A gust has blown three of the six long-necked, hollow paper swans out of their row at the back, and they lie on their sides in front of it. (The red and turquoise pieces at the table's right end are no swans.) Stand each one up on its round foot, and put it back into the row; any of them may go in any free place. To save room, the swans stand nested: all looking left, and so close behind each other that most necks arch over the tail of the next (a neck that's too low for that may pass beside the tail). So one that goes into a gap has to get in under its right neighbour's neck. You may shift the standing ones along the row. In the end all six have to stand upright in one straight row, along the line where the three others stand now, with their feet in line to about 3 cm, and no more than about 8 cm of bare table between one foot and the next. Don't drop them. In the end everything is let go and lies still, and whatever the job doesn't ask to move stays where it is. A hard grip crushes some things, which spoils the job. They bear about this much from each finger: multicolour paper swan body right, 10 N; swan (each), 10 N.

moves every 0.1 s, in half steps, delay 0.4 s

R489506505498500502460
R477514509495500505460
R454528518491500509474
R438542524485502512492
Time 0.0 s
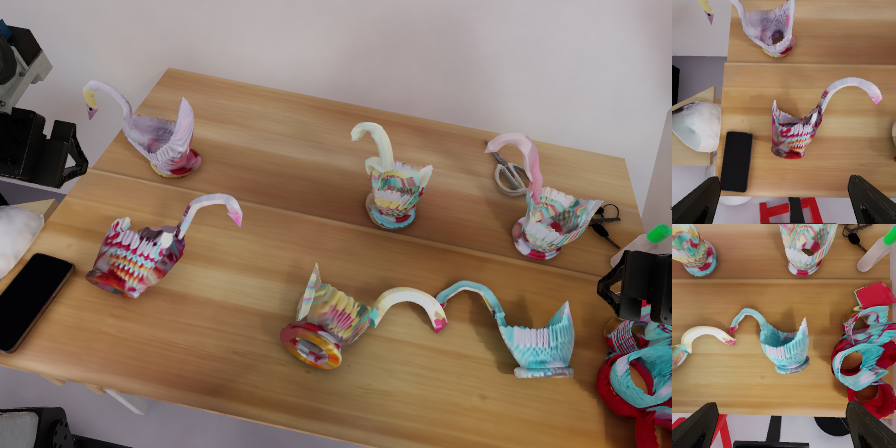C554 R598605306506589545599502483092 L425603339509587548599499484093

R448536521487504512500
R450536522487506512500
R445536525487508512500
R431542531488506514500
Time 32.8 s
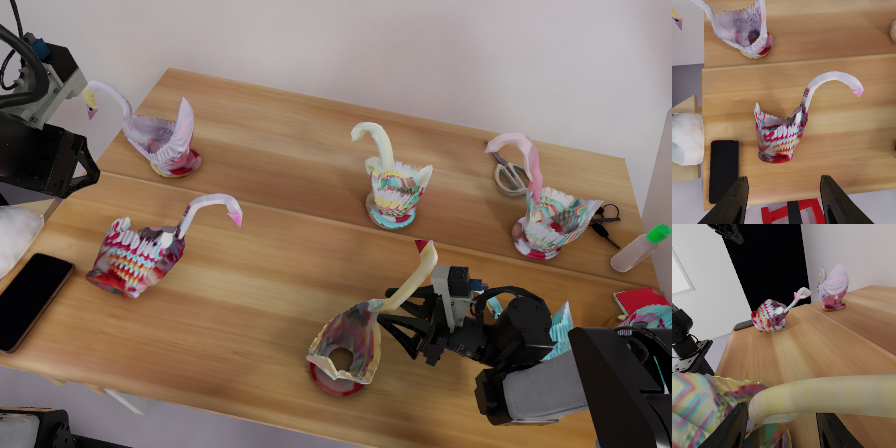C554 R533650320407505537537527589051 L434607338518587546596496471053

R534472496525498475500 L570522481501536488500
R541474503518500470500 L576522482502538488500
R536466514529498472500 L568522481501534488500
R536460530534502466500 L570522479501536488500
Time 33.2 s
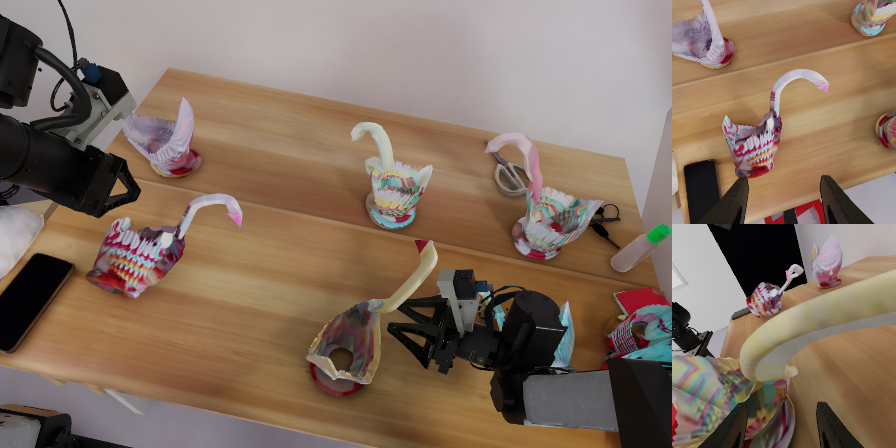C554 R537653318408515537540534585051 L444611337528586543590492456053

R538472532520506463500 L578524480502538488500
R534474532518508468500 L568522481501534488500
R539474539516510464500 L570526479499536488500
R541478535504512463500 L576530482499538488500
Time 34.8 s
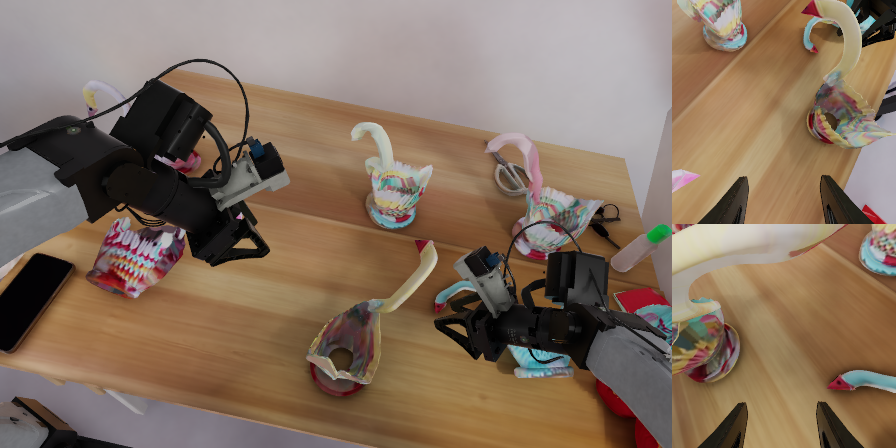C554 R559656320439569539569522569051 L488626331565575512537482409053

R528492527489516473500 L566514482500536486500
R532492530490518471500 L570514481500538486500
R536494528486518467500 L581506484504540481500
R529490527488516471500 L571500487504536483500
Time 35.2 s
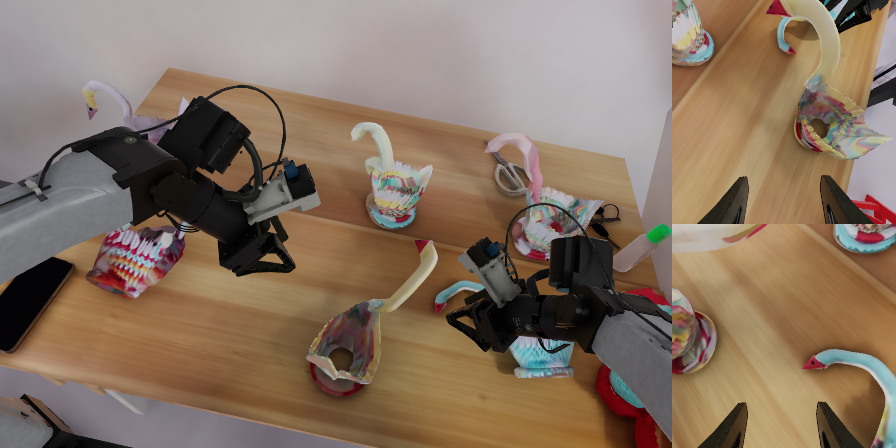C554 R565656322453580537576516563051 L498632328568573499521480404053

R532492528488518467500 L572508483502538484500
R536492528485520464500 L577508484504540481500
R528492527490516471500 L561504484502532484500
R532492528490518469500 L556504483502530484500
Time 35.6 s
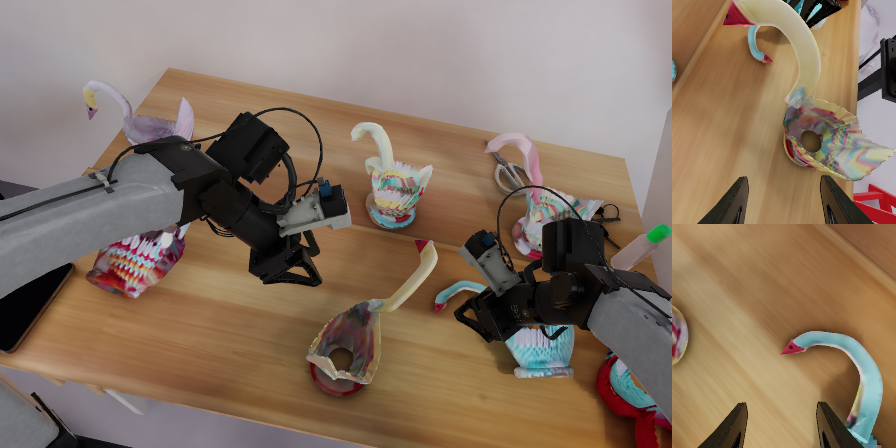C554 R570658324467589531582511556051 L508637326570570486503479402053

R531492526488518467500 L557498489502530484500
R526490527492516471500 L551496490502526486500
R525492525492516471500 L545502486501524488500
R525492523492516469500 L536502485499522488500
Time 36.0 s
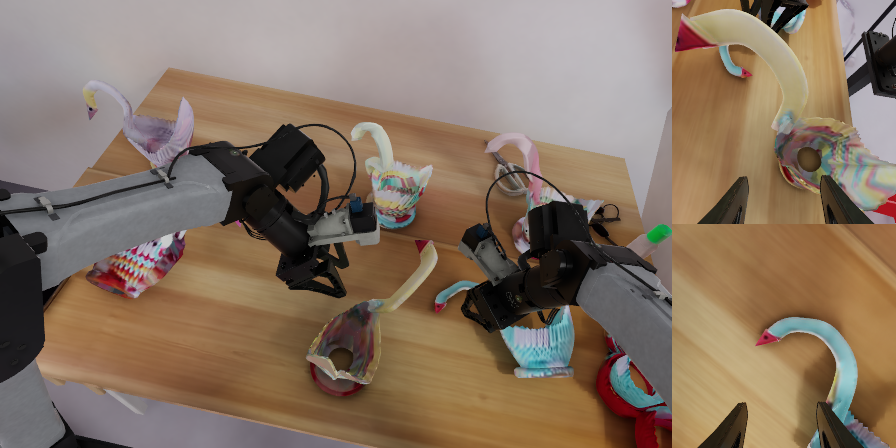C554 R574659326483596524587503549051 L518641324569568475486479403053

R523490525495516472500 L535500488499520488500
R523490523495514472500 L531500486497518490500
R521488524495514474500 L527498487497516492500
R517488524495512476500 L525496489497514492500
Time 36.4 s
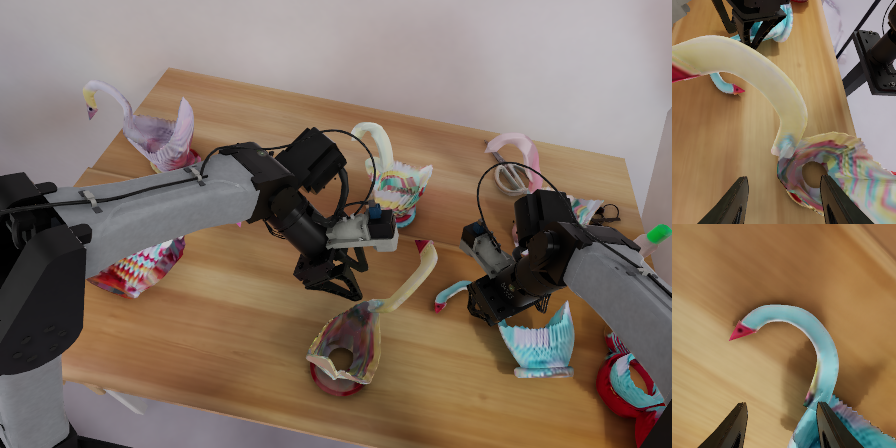C554 R578661327497599516590496544051 L525643324569565469475482405053

R515490524495512476500 L519496492499512492500
R517488524497512476500 L513496492497508492500
R511486523502508480500 L511496493497506494500
R508484519502508484500 L509494493495506495500
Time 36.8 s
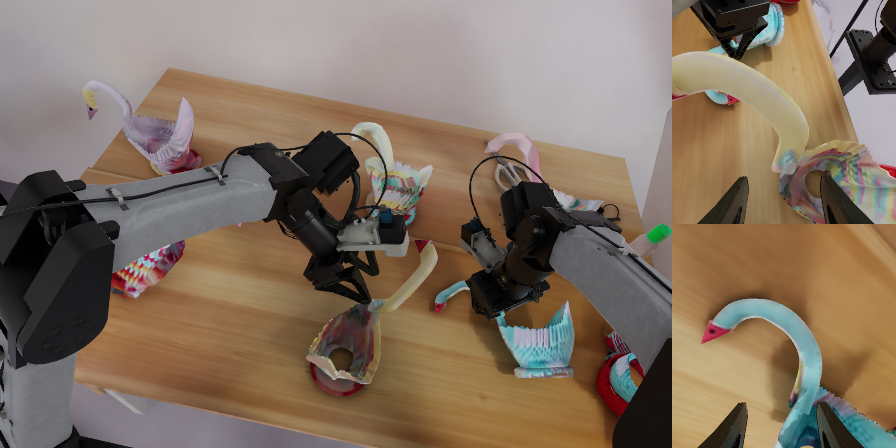C554 R581663328507599509591489540051 L528644323568564465470482406053

R506484519502506484500 L509496493497506494500
R504484520502506488500 L509496493497506494500
R502484516503504490500 L509496493498504496500
R498484516505502493500 L507496495
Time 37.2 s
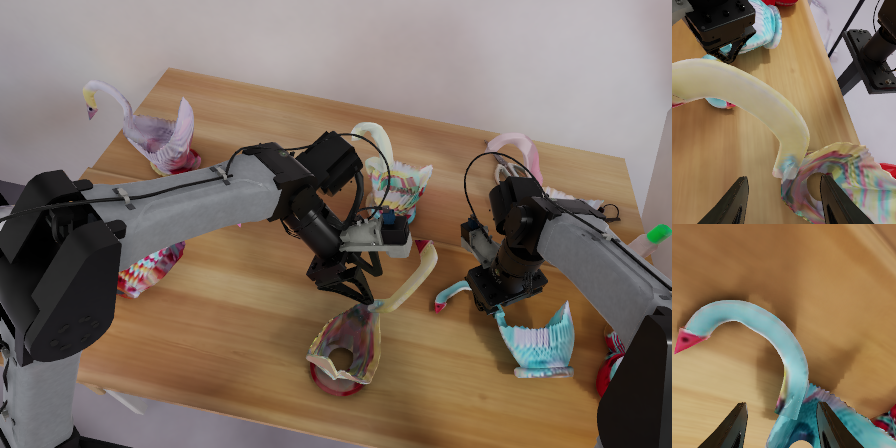C554 R584664330517598503592483536051 L529644323568564464467483407053

R498482516505502493500 L504496498
R496484515505500495500
R496484517505500495500
R496486513505500495500
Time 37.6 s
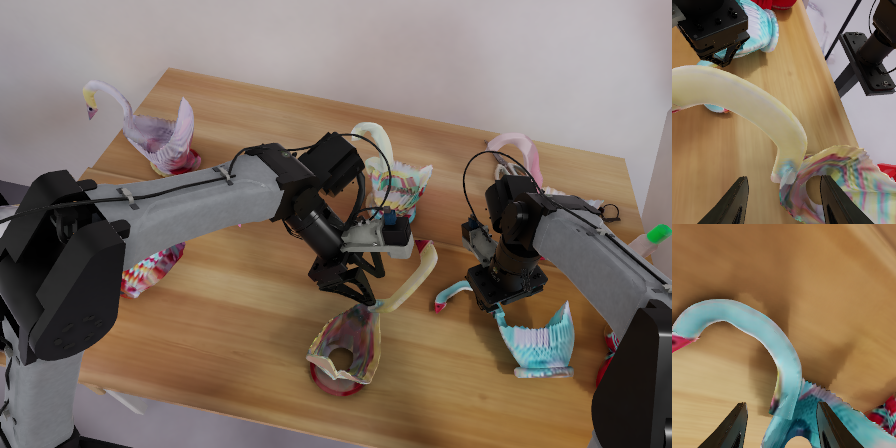C554 R585664330521598501592480534051 L530644322569562462465482408053

R499492508
hold
hold
hold
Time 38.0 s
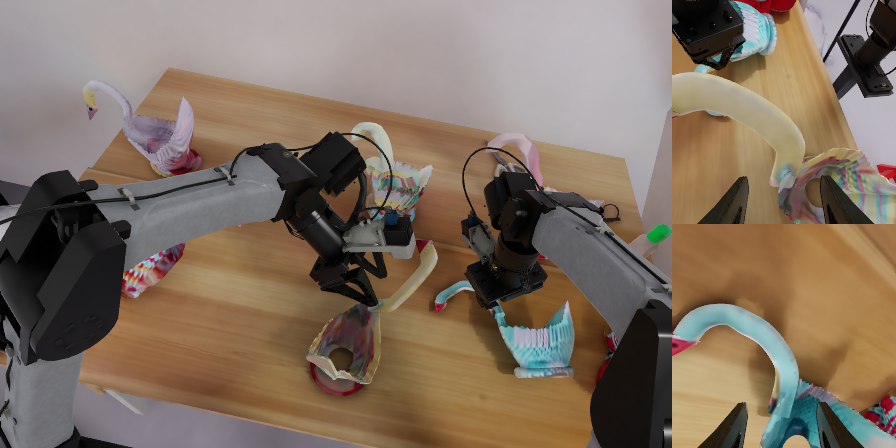C554 R585663332522597503592478534051 L530643322569561462465482408053

hold
hold
L509508493
L518514486
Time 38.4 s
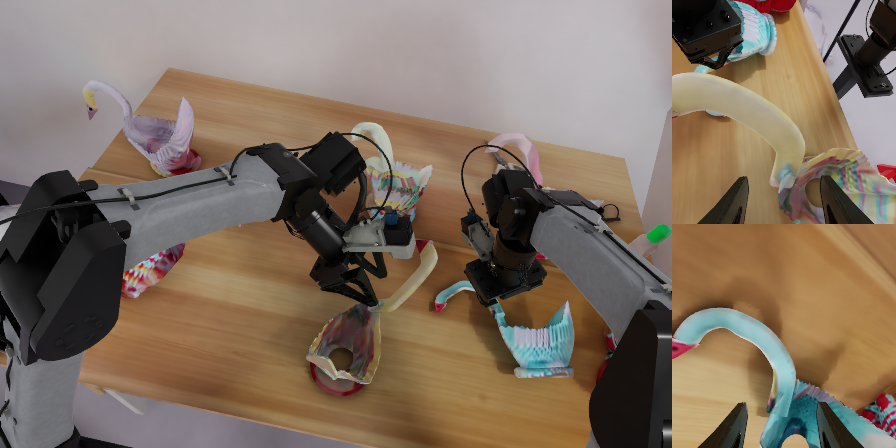C554 R585662332524597503591477533051 L530643322569561462464482408053

L526520481498496500500
L522526479496494502500
L512534480493492509500
L506534483493492511500
L503530490495494509500
L503532490495494509500
L503532492495494509500
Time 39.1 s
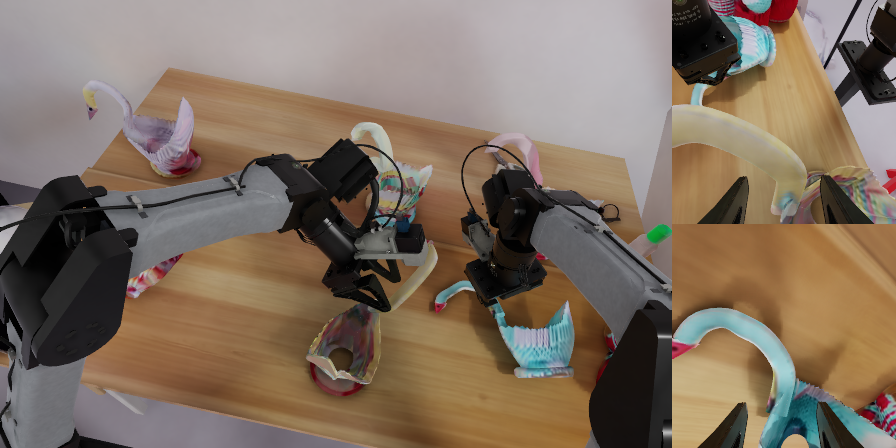C554 R585662332524597503591477533051 L535643320571559462463486408053

L505534491495494509500
L505532489497494508500
L501530492497494508500
L495526495497494508500
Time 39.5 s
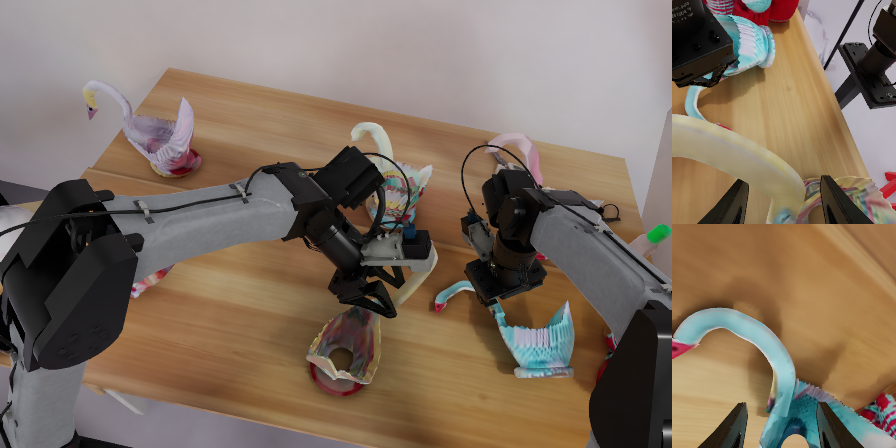C554 R585662332524597503591477533051 L537644318571559462464485408053

L494524497497494506500
L494524497497494506500
L492524497497496506500
L492520497497496506500
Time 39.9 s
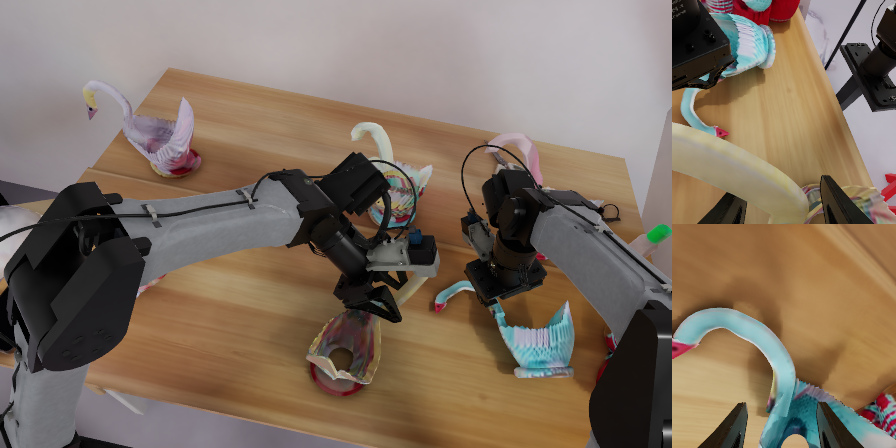C554 R585662332524597503591477533051 L539645317571560463464485408053

L494516497499496506500
L498508498
hold
hold
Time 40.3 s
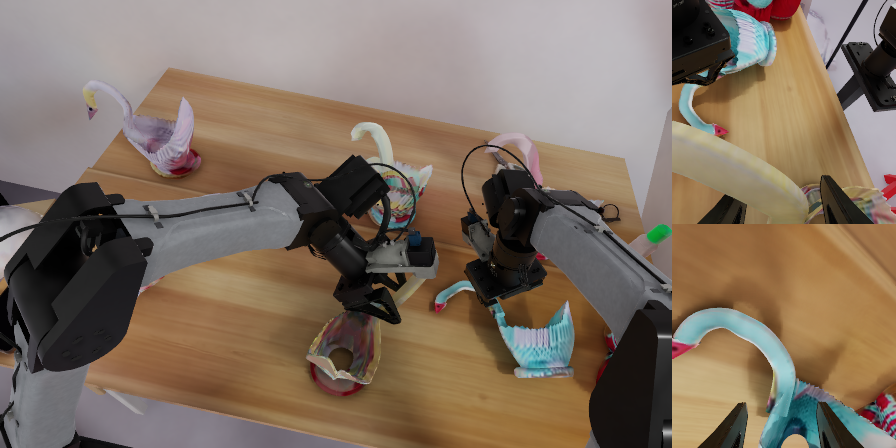C554 R585662332524597503591477533051 L539647317571560463466484408053

hold
hold
L500496500500502498474
L500498500500502498474
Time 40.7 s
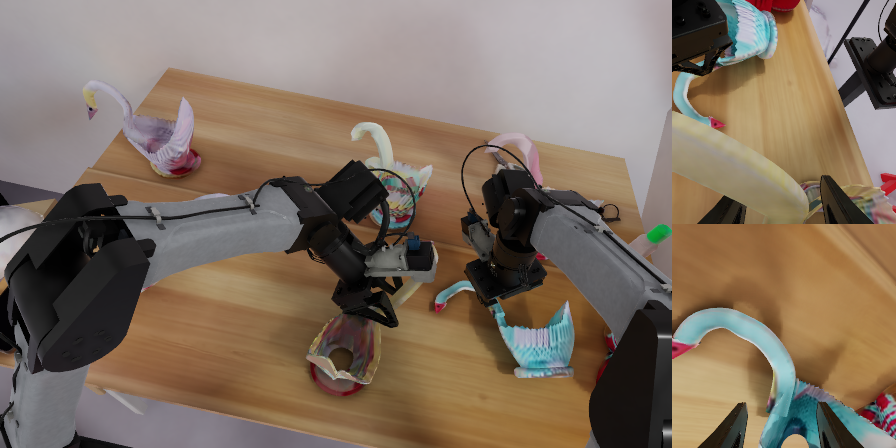C554 R585662332524597503591477533051 L538649317570562464468482407053

L500498500500502498488
hold
hold
hold
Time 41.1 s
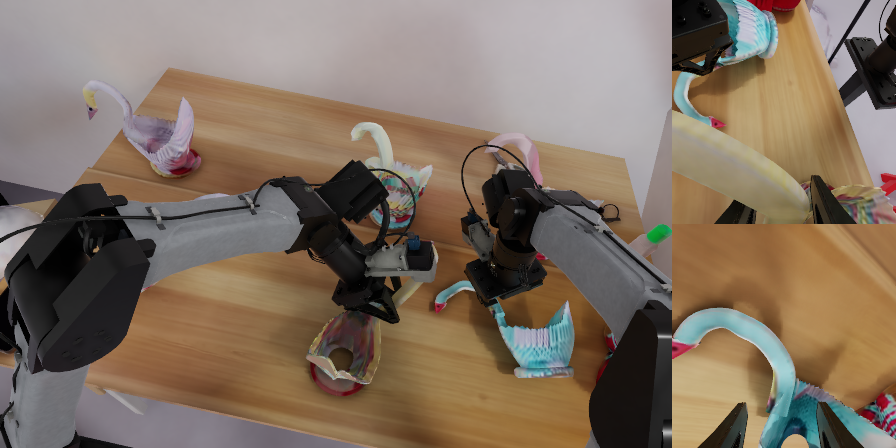C554 R585662332524597503591477533051 L538649317570562464468482407034

hold
hold
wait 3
L500488500
L500480500
